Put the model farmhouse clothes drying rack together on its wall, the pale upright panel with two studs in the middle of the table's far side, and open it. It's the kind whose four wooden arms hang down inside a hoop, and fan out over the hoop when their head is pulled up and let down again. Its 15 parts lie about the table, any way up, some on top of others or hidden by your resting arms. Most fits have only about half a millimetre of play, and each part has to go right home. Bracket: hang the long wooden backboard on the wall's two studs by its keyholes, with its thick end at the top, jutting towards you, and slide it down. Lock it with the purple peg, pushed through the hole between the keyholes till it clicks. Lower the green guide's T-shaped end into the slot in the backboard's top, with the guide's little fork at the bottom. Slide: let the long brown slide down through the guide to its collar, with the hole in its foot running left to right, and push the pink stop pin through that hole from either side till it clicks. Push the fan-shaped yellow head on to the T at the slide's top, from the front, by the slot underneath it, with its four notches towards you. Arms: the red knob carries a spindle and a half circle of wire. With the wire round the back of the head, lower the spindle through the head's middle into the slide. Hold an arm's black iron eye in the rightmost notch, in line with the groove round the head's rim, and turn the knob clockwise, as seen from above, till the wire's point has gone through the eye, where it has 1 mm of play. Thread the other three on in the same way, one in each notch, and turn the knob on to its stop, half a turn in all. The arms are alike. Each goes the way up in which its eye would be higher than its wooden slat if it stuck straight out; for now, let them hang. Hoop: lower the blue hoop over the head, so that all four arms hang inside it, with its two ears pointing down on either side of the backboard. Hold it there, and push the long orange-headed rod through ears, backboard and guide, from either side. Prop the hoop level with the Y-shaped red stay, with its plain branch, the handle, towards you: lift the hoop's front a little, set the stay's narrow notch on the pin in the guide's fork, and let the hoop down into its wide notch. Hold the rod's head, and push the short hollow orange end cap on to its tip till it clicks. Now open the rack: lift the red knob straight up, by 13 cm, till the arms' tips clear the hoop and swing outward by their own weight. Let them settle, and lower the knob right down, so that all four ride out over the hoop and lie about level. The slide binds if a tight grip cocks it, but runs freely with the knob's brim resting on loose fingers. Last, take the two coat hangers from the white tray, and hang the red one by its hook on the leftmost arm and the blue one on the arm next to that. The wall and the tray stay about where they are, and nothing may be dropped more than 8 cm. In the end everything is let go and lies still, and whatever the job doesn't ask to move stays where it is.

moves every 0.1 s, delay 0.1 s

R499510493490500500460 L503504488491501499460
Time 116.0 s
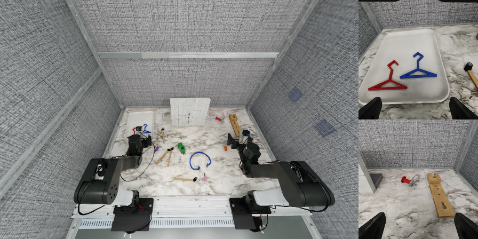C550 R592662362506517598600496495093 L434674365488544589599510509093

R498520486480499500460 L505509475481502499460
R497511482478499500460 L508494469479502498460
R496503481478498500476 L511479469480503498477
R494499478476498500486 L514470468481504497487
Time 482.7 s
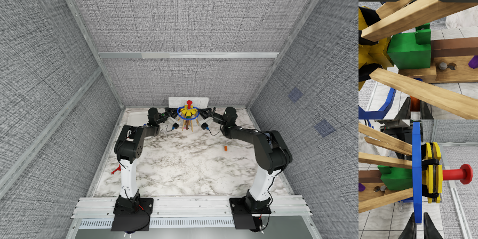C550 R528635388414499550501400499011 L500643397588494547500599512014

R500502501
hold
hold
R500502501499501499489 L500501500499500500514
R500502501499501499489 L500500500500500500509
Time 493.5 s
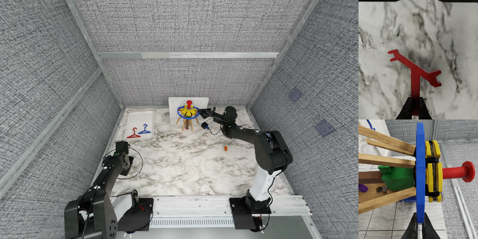C550 R528635389414501551501400504007 L418683317474594524523482596010

R500501503487500499494 L568460543544526483491
R500499503488500499494 L571459545546527482491
R500499502491500500494 L572451547548528481491
R500498502493500500494 L573444547550529480491
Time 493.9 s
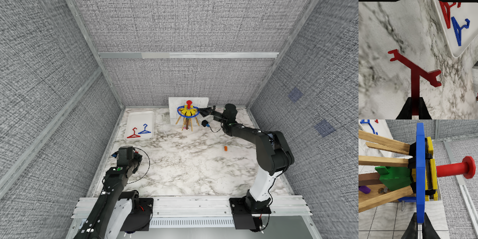C550 R528634390414506550501401514007 L442673328506574567541437566010

R500498501495500500494 L573440541548530480491
R500499501496500499494 L574436536546530481491
R500499501497500499494 L572434530543530482491
R500499501497500499494 L570433526540530483491
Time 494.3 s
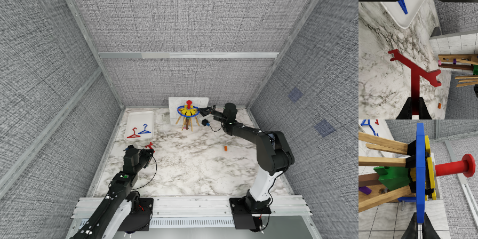C550 R528634390414507550501401516007 L463666337541545579541413528010

L565434521538528483491
L564434517537528483491
L561436513535527484491
L558433512535526484491
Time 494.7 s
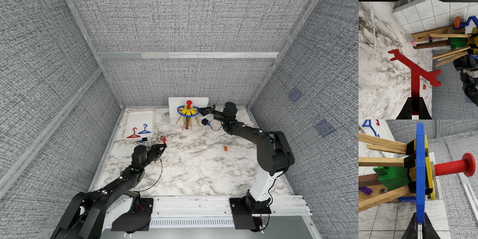C550 R528634390414509550501402518007 L480662341564529572535407506010

L556430513535525483491
L555431512535525483491
L553437509532525483491
L551443506530524484491
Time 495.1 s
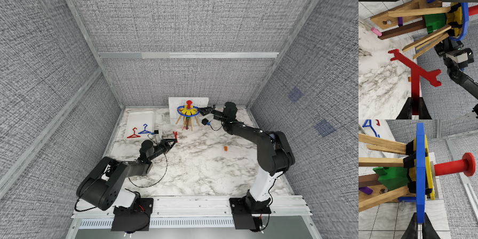C550 R528634390414509550501402519007 L498654348584506554520404479010

L545451505527521486491
L539460503524518488491
L527467503519513491491
L518473504514508493491
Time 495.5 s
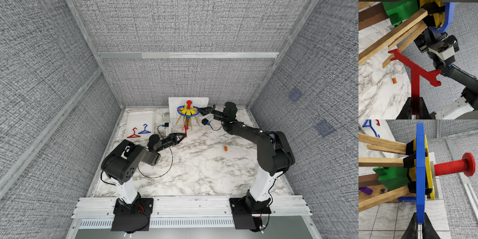C550 R528634390414509550501402519007 L510649352592492539507407464010

L510476504511505494491
L506479506510503495491
L504482507508501495491
L503483508508500496491
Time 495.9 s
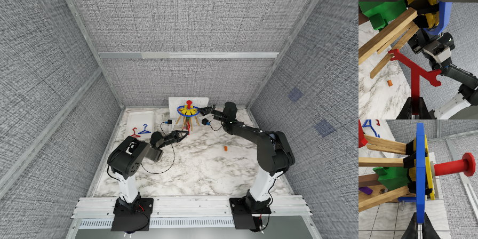C550 R528634390414509550501402519007 L513647354594488533503409459010

L502483507508500496491
L501483507508499496491
L500484505507499496491
L500485503507499496491
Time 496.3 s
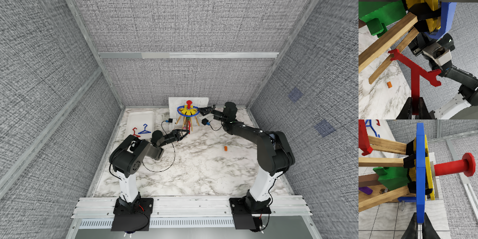C550 R528634390414509550500402519007 L514646356594487532502409458010

L500484502507499496491
L500484502507499496491
L500483502507499496491
L500485502506499497491
